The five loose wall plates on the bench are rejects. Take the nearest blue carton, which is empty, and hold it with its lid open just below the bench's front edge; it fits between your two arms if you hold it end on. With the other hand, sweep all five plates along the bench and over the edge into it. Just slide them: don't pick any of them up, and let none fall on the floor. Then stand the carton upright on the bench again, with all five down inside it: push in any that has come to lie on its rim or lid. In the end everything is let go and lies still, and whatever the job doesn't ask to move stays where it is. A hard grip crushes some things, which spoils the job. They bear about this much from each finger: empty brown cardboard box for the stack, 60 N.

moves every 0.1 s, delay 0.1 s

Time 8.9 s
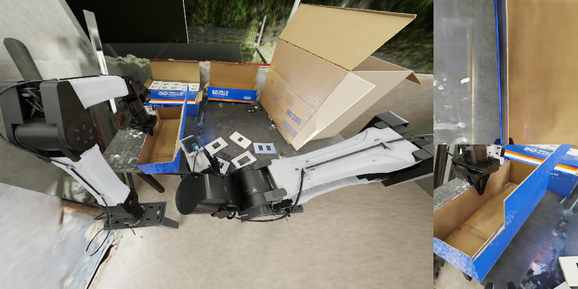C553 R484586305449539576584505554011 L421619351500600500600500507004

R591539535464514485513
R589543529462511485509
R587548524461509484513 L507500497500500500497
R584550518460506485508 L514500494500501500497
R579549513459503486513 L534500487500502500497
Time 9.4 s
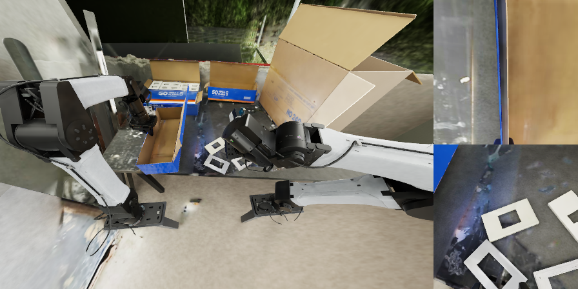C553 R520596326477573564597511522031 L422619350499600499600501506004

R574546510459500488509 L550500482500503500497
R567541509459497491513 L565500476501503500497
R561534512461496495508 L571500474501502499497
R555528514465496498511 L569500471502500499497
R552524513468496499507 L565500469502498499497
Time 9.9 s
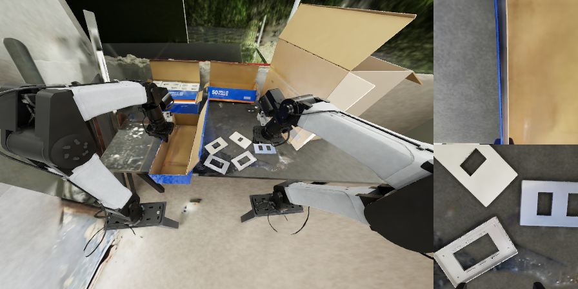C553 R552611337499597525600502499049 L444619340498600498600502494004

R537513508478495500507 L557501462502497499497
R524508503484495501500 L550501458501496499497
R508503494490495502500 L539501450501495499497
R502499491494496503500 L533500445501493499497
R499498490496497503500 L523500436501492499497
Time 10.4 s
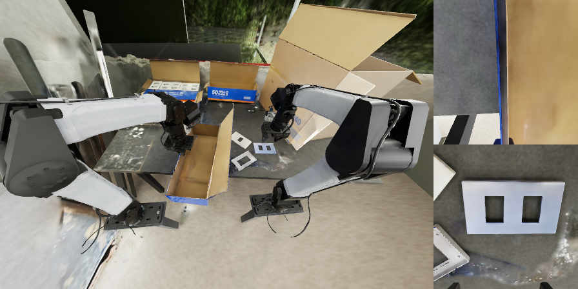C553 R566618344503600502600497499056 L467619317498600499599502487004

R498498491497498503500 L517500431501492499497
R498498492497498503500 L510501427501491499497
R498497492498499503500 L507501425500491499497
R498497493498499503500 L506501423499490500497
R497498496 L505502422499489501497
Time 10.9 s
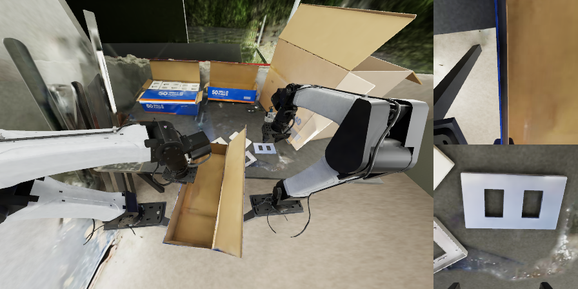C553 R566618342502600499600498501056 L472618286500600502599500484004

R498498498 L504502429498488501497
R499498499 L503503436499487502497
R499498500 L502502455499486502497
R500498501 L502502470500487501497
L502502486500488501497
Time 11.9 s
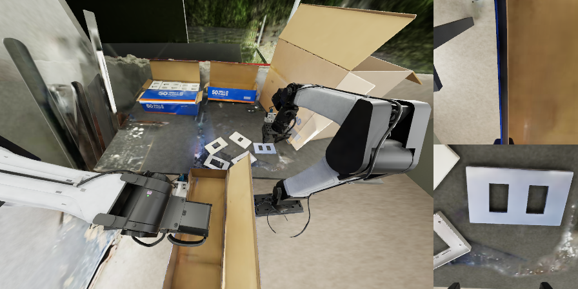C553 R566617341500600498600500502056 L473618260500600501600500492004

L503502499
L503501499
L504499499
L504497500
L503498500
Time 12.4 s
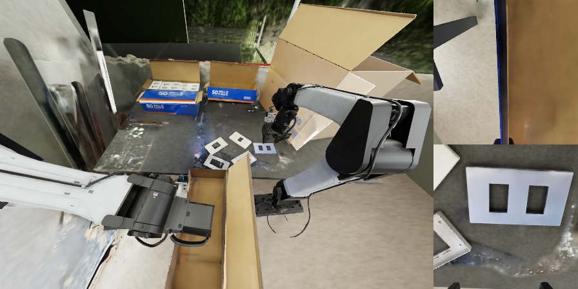C553 R566617341500600498600500502056 L473619259498600501600502494004

L502499500
hold
hold
L501507500502501499497
L502515500503501499497
L504535501506500499497
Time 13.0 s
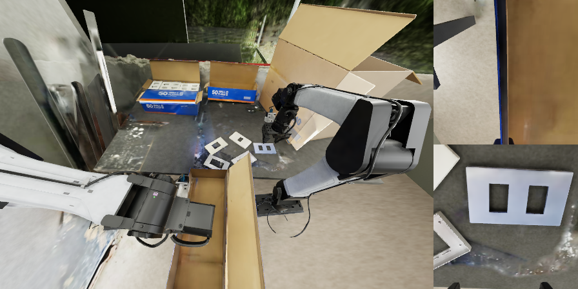C553 R566617341500600498600500502056 L475619259500600500600500494004

L503555503510500500497
R492501499501502500500 L505568504513499500497
R484503499501504500500 L510571505514499497497
R462507497503510499495 L516570507514499494497
R444512495504514499495 L518570509515498492497
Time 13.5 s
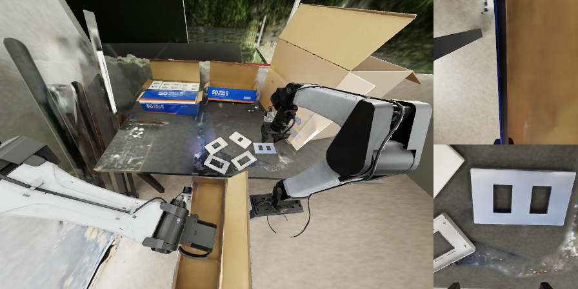C553 R561616342500600501600500499055 L473644259493599513599508492004

R430517492505520499492 L518561515515498491497
R428519493506526498494 L517552521516499490497
R429520496507530497492 L515542529517499490497
R430522497506532497495 L512538534518500491497
R430523500506532496492 L508533535518500493497
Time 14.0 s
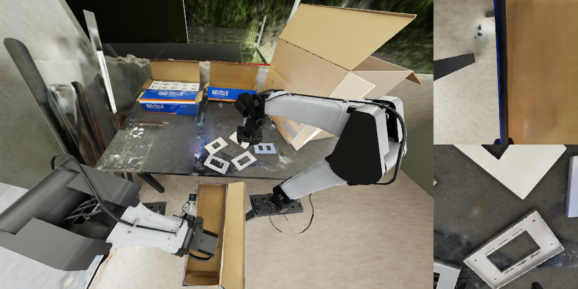C553 R530621337501600507599500483043 L476666264497596529600505493004

R428519504509532497495 L505528536517500495497
R444527505509528497495 L504519530514501495497
R462537504507524497500 L502512524512502496497
R485541504505517496500 L499505518509502498497
R498539505504512496500 L496501514507502500497
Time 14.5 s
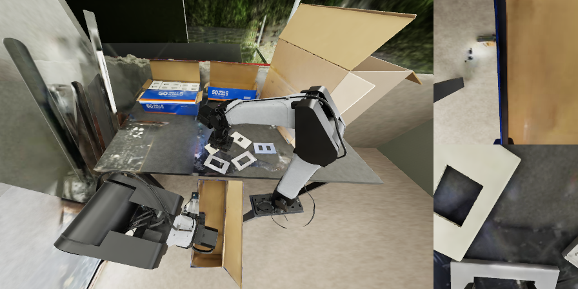C553 R506631337505599512591501458036 L479675271502592539600500495004

R503532504503507497500 L493499512506501501497
R505529501502503496500 L492499512506501502497
R505525500501502496500 L491499511506501502497
R506523499500501495500 L490499511506501502497
R507519498500501495500 L490500510505501503497
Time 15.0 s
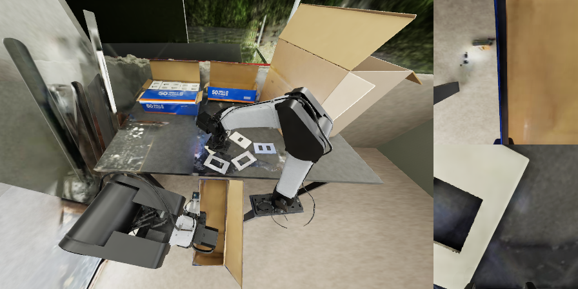C553 R505637338504599515588504453036 L480674272503591542600499495004

R508517497499500494500 L492500507503501503497
R509515496499500494500 L496500504
R510515496499500494500 L498500502
R510515496499500494500
R510515495499500494500
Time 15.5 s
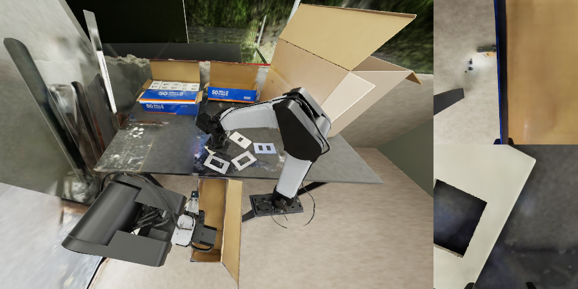C553 R505638339504599516588504453036 L478674274502590544600501494004

R509512496499500494500
R506507497500500496500
R502502499
hold
hold
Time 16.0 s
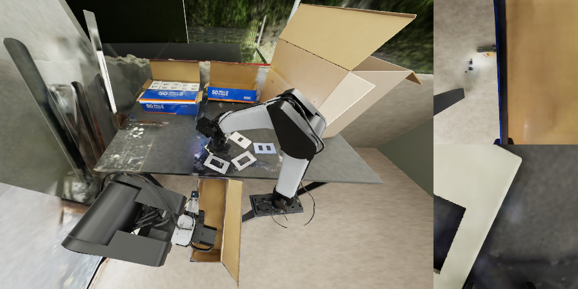C553 R507641338508598515588500453036 L478674274502590544600501494004

hold
hold
R496499492499497500500
R491498484499495500500
R482497473499481500500
R475495465499470500500
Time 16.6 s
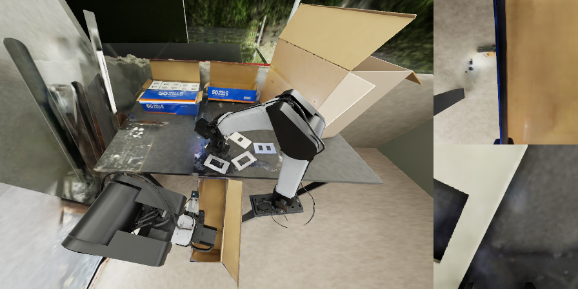C553 R505641336509598516590499456036 L478674274502590544600501493004

R473496452499468501500
R472496443498471503500
R479496440498487503500
R486497441497502503500
R495487466497507503500
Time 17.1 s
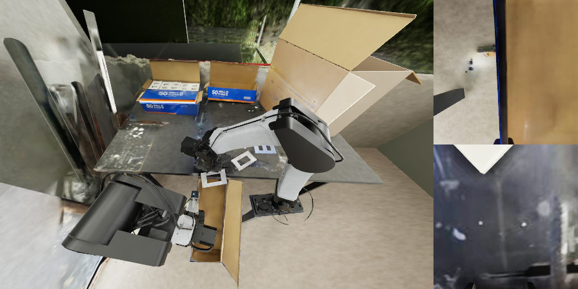C553 R494641313503598520599499488036 L478674274502590544600501493004

R504476488497507501500
R506472519498499501510
R501471539499492502510
R496473558499481503517
R494475568499473502511
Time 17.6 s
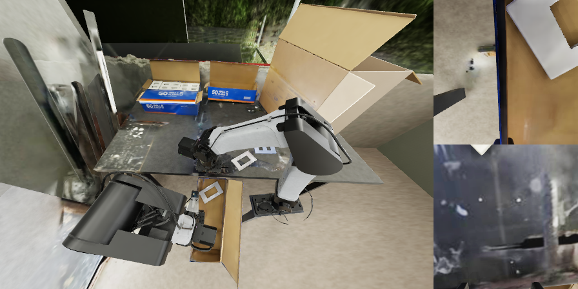C553 R496635320504598519599499487050 L478675274501590543600502493004

R492482576499466501517
R492490580499462500511
R492499577498460499508
R491502575498459500500
R489504565498462501500
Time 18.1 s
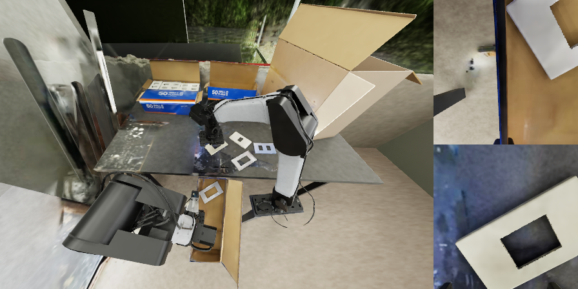C553 R495632353498598520598498521068 L478675274501590543600502493004

R489504556499465502500
R491510532498474502500
R492514513498482503500
R492515502498489503500
R491514501499493504500
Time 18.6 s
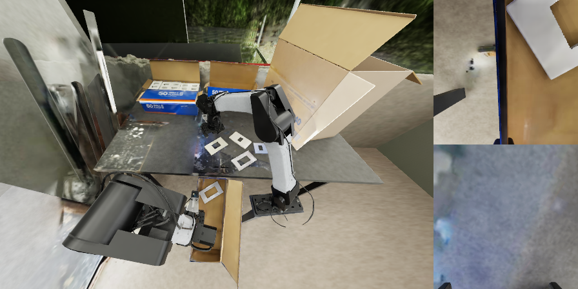C553 R495637367495598517589497545068 L478675274501590543600502493004

R491513501499495504500
R492512501499497504500
R492507501499497504500
R492504501499497504500
R492503500499498504500
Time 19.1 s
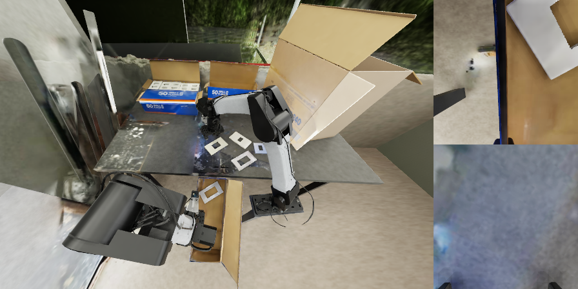C553 R495640368494598517588497547068 L478675274501590543600502493004

R493502500499498504500
R493503500499498504500
R493502499499498504500
R494502500499498503500
R496501500
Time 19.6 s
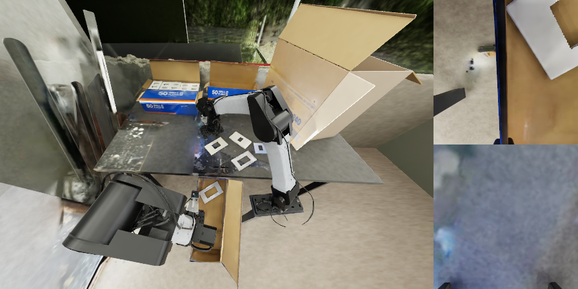C553 R494641368492598517588499548068 L478675274501590543600502493004

R498501500
hold
hold
hold
hold
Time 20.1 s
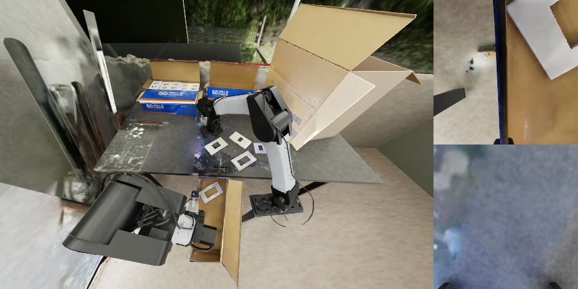C553 R493641367491598516587500549068 L478675274501590543600502493004

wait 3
R502498496499503500500
R504497491499506500500
R509497486498520501500
R514497480497534501500
R518498473497541500500
R520498469497543499500
R521498464497544499500
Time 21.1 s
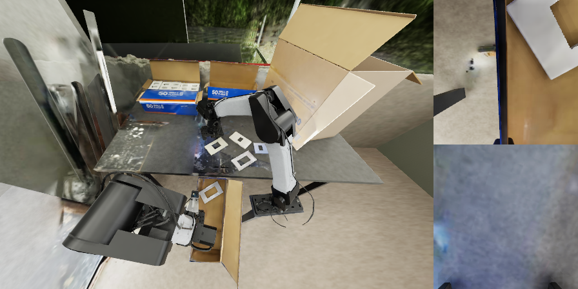C553 R495641363494598518598503519068 L478675274501590543600502493004

R520498461497545499500
R517499454498543498500
R515499448498541498500
R511499444498534497500
R509499442498529497500
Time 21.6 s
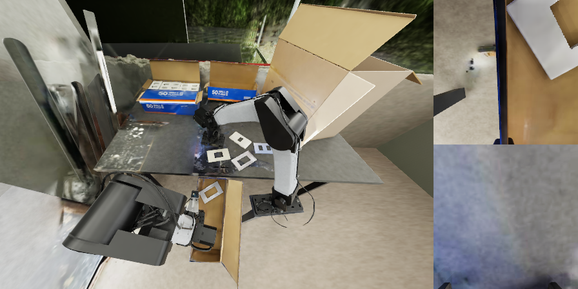C553 R497641348501598518597504474068 L478675274501590543600502493004

R505499443498519496500
R504499443498511496500
R502499447498493496500
R501499452498478496500
R501498457499476497500
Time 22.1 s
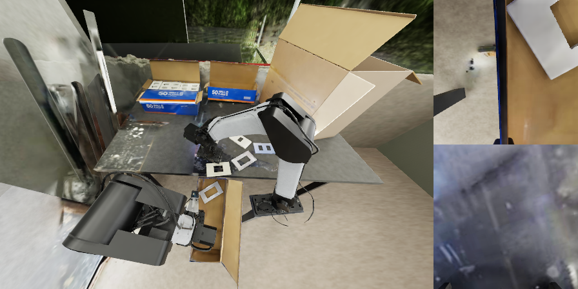C553 R495641327504598517596501472068 L478675274501590543600502493004

R500498461499479499500
R505498455499492499500
R509499449499503499500
R512489464499506499500
R515479484499507498500
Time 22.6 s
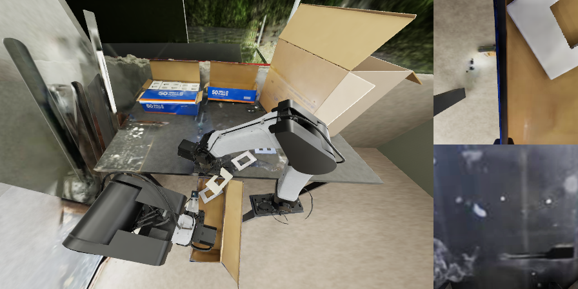C553 R492641310500598518599502489068 L478675274501590543600502493004

R528476515499511497496
R537474535500515498500
R547474553501520500493
R554475560501521500495
R561479567501523499493
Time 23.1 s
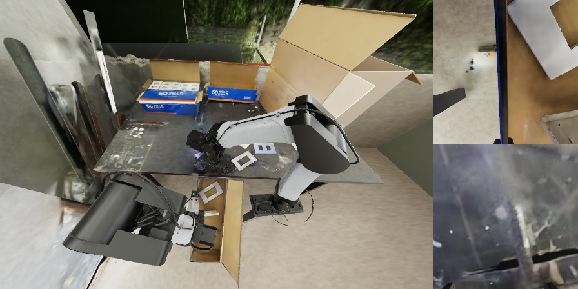C553 R505635325505599516594501466061 L478675274501590543600502493004

R564482570500523498495
R563485573501523499494
R562491574500522499500
R560500568499521498500
R557504564498520498500
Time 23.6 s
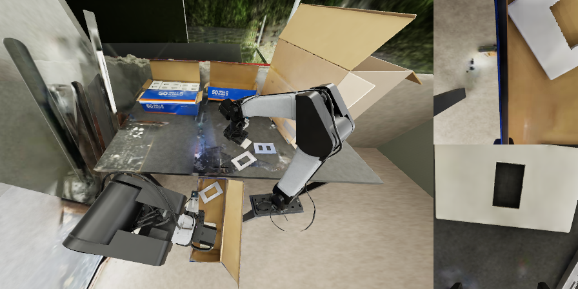C553 R532632358510598514574502433053 L478675274501590543600502493004

R548503554498517498500
R541502547498515499500
R525507525498509499500
R512514507498504499500
R503516495
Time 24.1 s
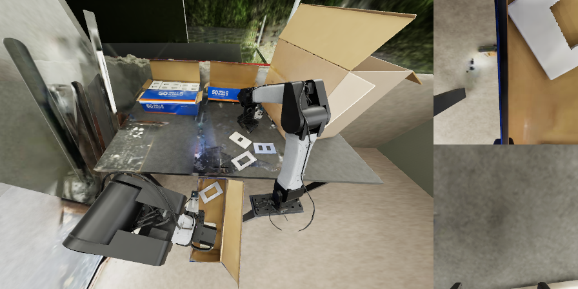C553 R547635377513599511559502419053 L478675274501590543600502493004

R500516494
R500513495
R500511496
R500507496
R500504496
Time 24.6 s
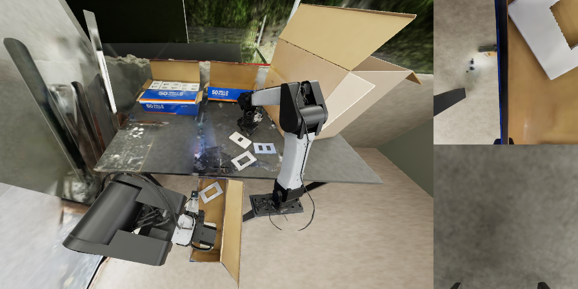C553 R548640376513599511559501419053 L478675274501590543600502493004

R500503495
R500502495
R500502494
R500502494
R501502494
R501501496
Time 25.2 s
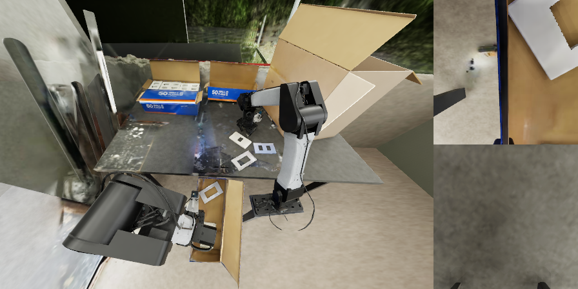C553 R547641376513599511559501419053 L478675274501590543600502493004

R502500498
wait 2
R494497496500504499500
R486495492500509499500
R473495484501510499500
R465495479501510500500
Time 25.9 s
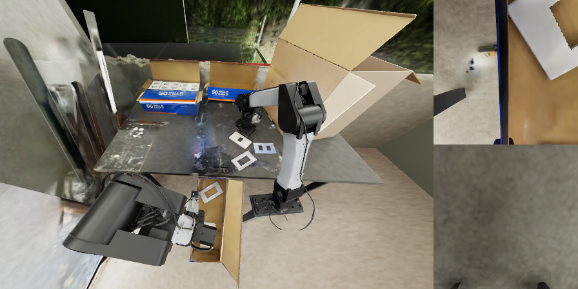C553 R543641373514599509556500417053 L478675274501590543600502493004

R461496475501508500500
R462495473501507500500
R462495470500504500500
R462495468500502501500
R462495467499498501500
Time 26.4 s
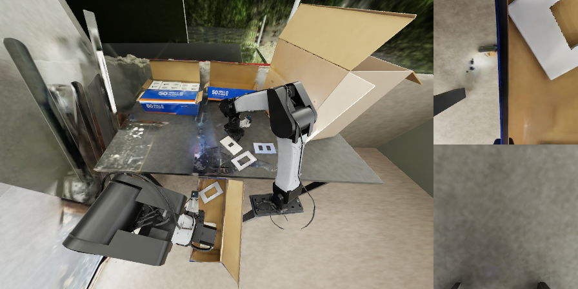C553 R526641364515598511555500417053 L478675274501590543600502493004

R462495466499495501500
R463495466498490501500
R465495465498486501500
R467495465498479501500
R468495464498473501500
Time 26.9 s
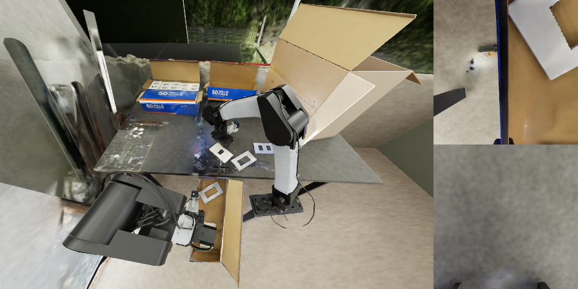C553 R510641352514598513568500427053 L478675274501590543600502493004

R469495463498470501500
R469495463498470502500
R472496461498469502500
R474496460499469502500
R478496457499469502500
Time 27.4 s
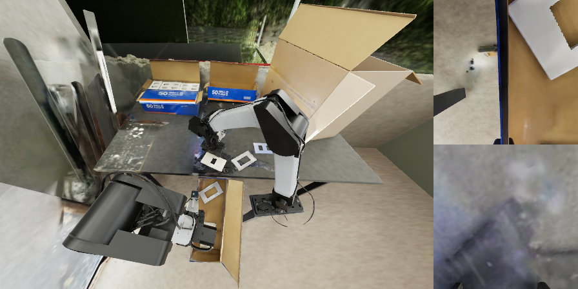C553 R498641337510598516591498458053 L478675274501590543600502493004

R480496456499470503500
R486496452499475503500
R489496448498481504500
R496497447498494503500
R501497448498505503500
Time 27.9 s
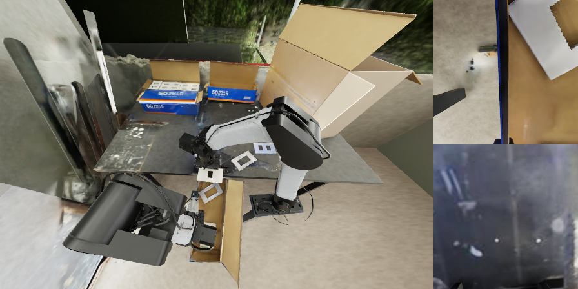C553 R493641319504598518599498487053 L478675274501590543600502493004

R504486470499508503500
R506476489499507502500
R522473511499513502492
R537472524500519503492
R557473535500526503489 L503499500
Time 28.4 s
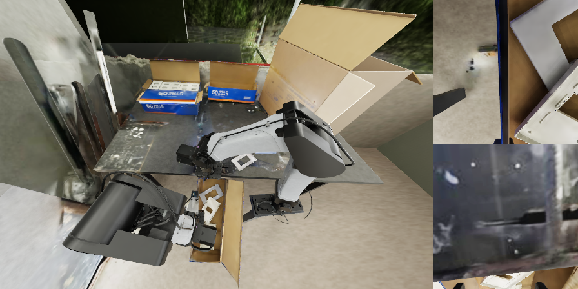C553 R498637312505598517598499479046 L478675274501590543600502493004

R573478537500530502493 L506499500
R583484540499533501489 L512499500
R586489541500534501493 L518499500
R583495541500532501495 L524499500
R579500539500529501500 L529499500
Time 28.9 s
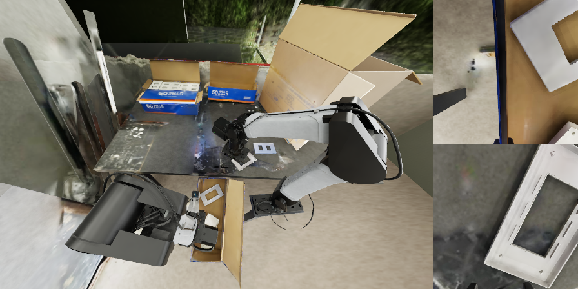C553 R532632331512598513577499436032 L479675274498590544600505495004

R566503534500524502500 L533499500499502497497
R556504532502520502500 L535499500499502496497
R530511521502510502500 L533498500499502495497
R511518512502503502500 L531498499499503494497
R498518506502499502500 L527498499499503494497
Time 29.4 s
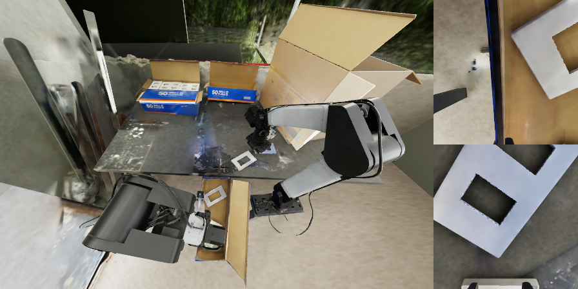C553 R555636340516598508555497417032 L483675274495590544600507496004

R497515506502499502500 L524498500499503494497
R496510508503499503500 L524498500499503494497
R496507507503499503500 L524498499499503494497
R497504505503500502500 L524498499499503494497
R497501505502500502500 L524498499499503494497
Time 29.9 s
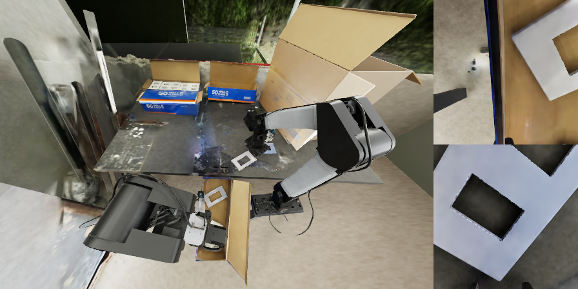C553 R554641341516598508556498417032 L484675274496590544600507496004

R498500504 L522499499499503494497
R498500503 L516499500500502495497
R498499503 L512499500500502496497
R498499503 L511499500500502497497
R499499502 L510499500500502497497
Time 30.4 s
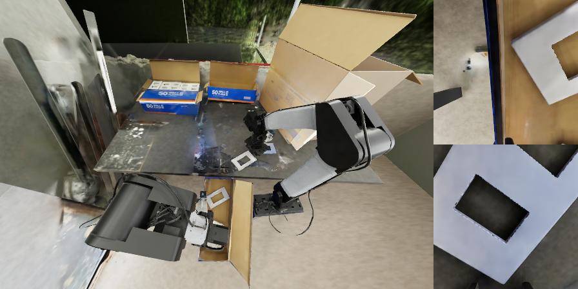C553 R554641341515598509556499417032 L487674274497590544600505495004

R499499502 L510499500500502497497
L510499500500501497497
L510499500500501497497
L509499500500501497497
L509499500500501497497
L509499500500501497497
L509499500500501497497
L509499500500501497497
L509499500500501497497
L508499500
L508499500
L508499500
L508499500
L508499500
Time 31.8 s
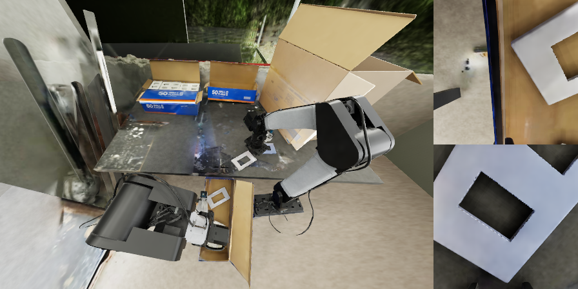C553 R554641341514599509557499418032 L487675274498590544600504495004

L507499500
L507499500
L507499500
L507499500
L507499500
L507499500
L507499500
R493498495501507500500 L503499500
R486497489502514501500 L499499500
R475497479502515501500 L496499501
R468498471501513500500 L494499501
R464501464499511499500 L493498500
R465504459497510498500 L493498500
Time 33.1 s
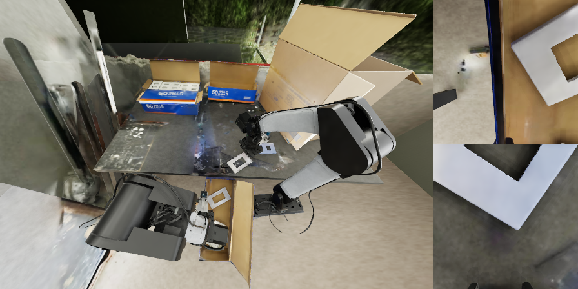C553 R542639336512599512550504413032 L488675274501590544600502494004

R465508462496502497500 L493498500
R465511466496494496500 L493497499
R464510473496478496500 L493497499
R459511476495465497500 L493497499
R457512472494468499500 L493497500
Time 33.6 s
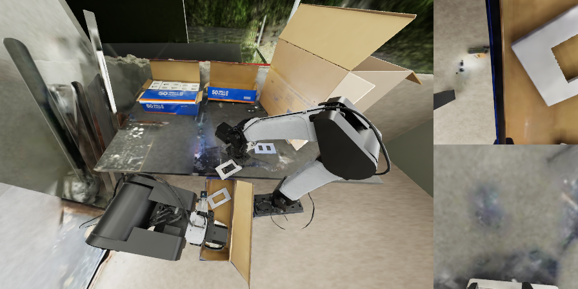C553 R528639327515598516561503421032 L488675274502590544600501493004

R454511471495474501500 L493497500
R453511464495490502500 L493498500
R453511458495503502500 L493499500
R456511457494508501500 L493499501
R461511459494508500500 L493500501
